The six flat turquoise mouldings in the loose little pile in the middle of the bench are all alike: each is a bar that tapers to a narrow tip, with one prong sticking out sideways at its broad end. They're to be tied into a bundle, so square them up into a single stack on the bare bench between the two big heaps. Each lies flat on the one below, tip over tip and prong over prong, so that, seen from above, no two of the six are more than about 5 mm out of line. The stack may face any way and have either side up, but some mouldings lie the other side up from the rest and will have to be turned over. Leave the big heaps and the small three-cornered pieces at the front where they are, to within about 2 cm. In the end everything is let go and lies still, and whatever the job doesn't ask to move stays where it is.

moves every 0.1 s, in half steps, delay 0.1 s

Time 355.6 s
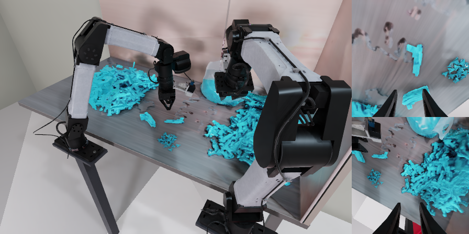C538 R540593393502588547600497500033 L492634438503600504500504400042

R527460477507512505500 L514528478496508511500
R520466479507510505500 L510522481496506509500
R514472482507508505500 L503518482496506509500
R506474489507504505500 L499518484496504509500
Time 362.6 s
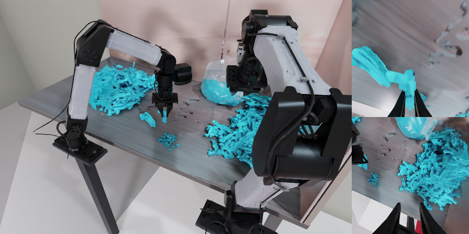C538 R546587389504586550600500491033 L483640428494600497599506512016

L432470491504446491490
L442478493503454493490
L452482495503462493504
L465488499503468493500
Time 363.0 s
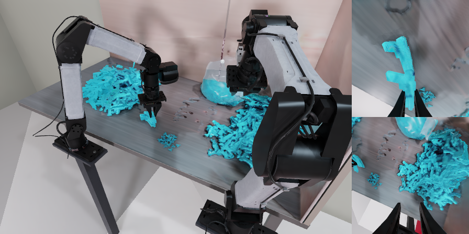C538 R546587389504586550600500491033 L473638426496600497595505532016

L471492501503474494500
L477496502503478494500
L481496503503482494500
L483494505503484494500
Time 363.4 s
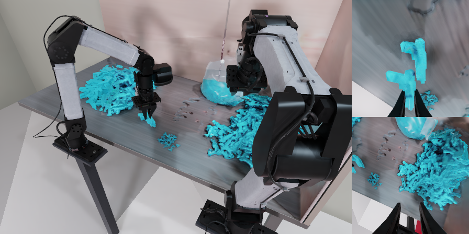C538 R546587389504586550600500491033 L468639424496600497590505543016

L485492505503484494500
L485490505503484494500
L483492503501486494500
L487490504501488494500
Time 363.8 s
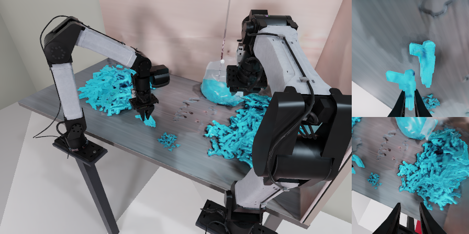C538 R546587389504586550600500491033 L466641424497600497588504547016

L493488507501492494500
L499486506503494494490
L499484506503494494504
L497484506501496496500
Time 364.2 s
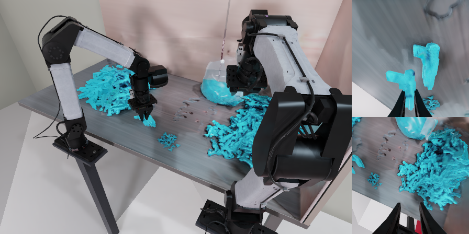C538 R546587389504586550600500491033 L465641424497600497587504549016

L495484503
L495488503500496498490
L496492499
L496496499500498502504
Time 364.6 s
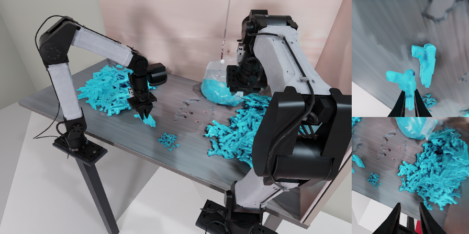C538 R546587389504586550600500491033 L465639425500600498586501550016

L496498499
hold
hold
hold
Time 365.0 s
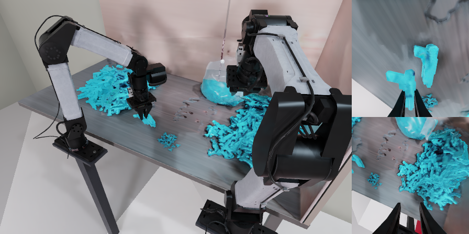C538 R546587389504586550600500491033 L464639424499600498586503551016

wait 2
L512502521
L521504537
L526508546
L523516541
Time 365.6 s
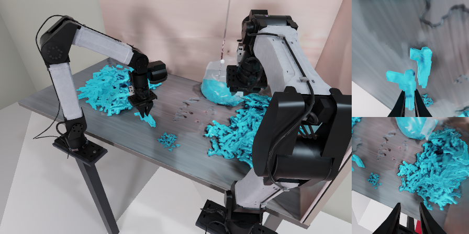C538 R546587389504586550600500491033 L466638428500600498585501553016

L514516523
L513514519500504502490
L513514519500504500504
L514516521
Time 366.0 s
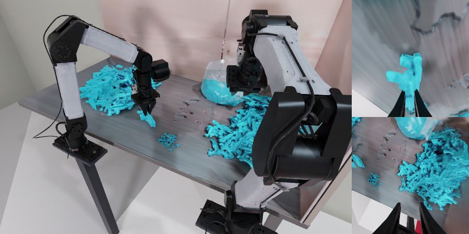C538 R546587389504586550600500491033 L468639432499600498585502553016

L513520517
L514524513500506500490
L513522509
L511522508500504500504
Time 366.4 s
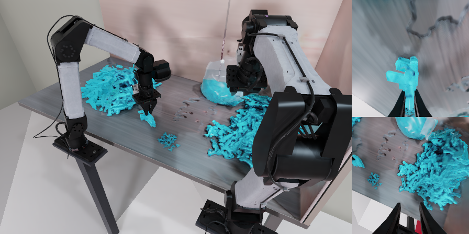C538 R546587389504586550600500491033 L469641433499600497584502553016

L509524506
L507522505
L506520503
L504518503
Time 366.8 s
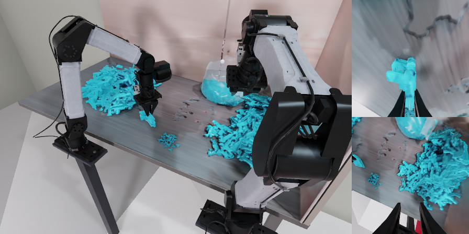C538 R546587389504586550600500491033 L470642434499600498585502553016

L502518500
L502518500
L502518500
L500516500
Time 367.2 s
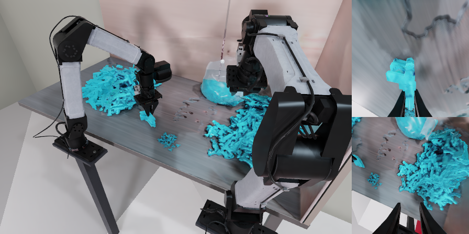C538 R546587389504586550600500491033 L470642434499600498585502553016

L498510500
L498506498
L496504497
hold
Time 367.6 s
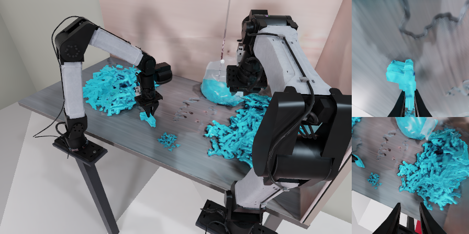C538 R546587389504586550600500491033 L470644435499600498585502552016

hold
hold
hold
hold
L500500500500500500528
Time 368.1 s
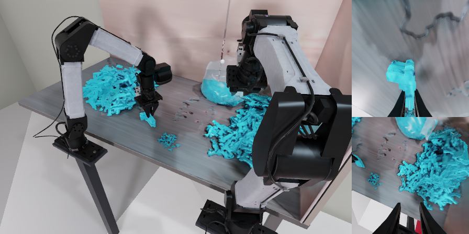C538 R546587389504586550600500491033 L470644434499600498585502552016

L500500500500500500528
L500500500500500500518
hold
hold
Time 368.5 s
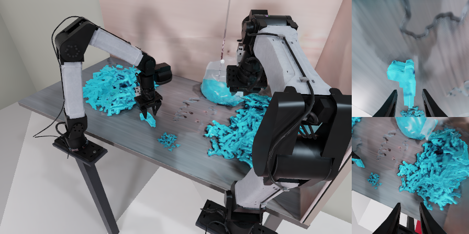C538 R546587389504586550600500491033 L470644434499600498585502552042

hold
L500486500
L500474500
L501442496
L505412495
L518388481
L521380463
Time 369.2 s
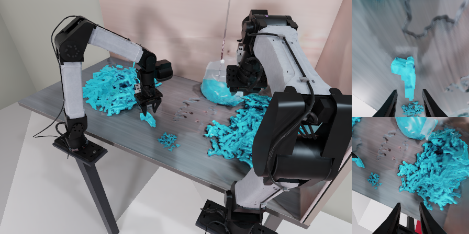C538 R546587389504586550600500491033 L470639435498600497585503552042

L511412461
L498448469
L487474483
L491480492
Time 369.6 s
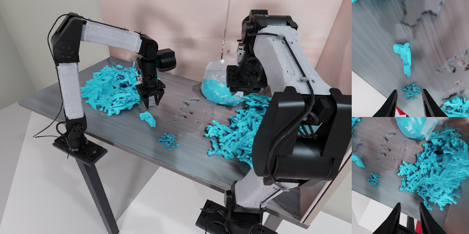C538 R546587389504586550600500491033 L473628430499600498586502550042

L497480495
L501480496
L502480498
L504482501
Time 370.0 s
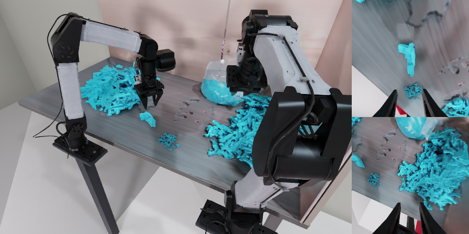C538 R546587389504586550600500491033 L472627430497600497586504552042

L504488501
L502496500
hold
hold
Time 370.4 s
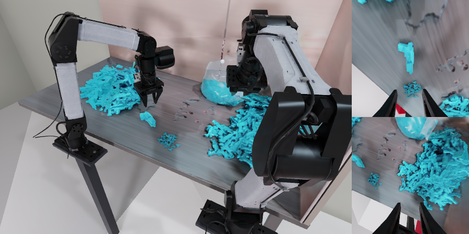C538 R546587389504586550600500491033 L472625430499600498585502552042

hold
hold
hold
hold
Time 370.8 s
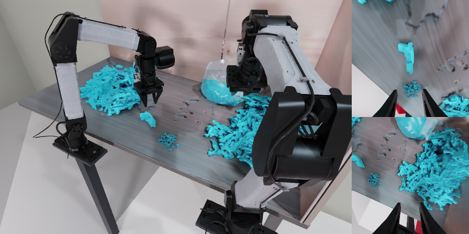C538 R546587389504586550600500491033 L472625430499600498585502552042

hold
hold
hold
hold
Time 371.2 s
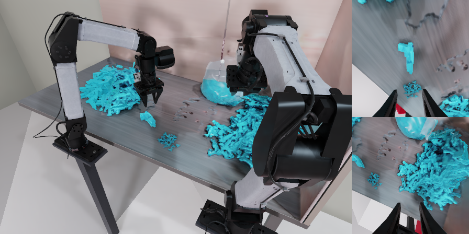C538 R546587389504586550600500491033 L472625430499600498585502552042

hold
hold
hold
hold
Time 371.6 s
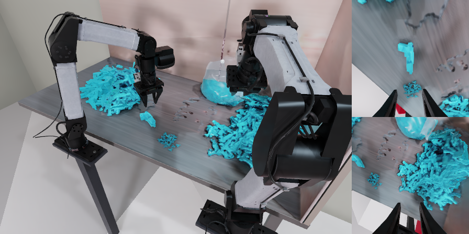C538 R546587389504586550600500491033 L472625430499600498585502552042

done
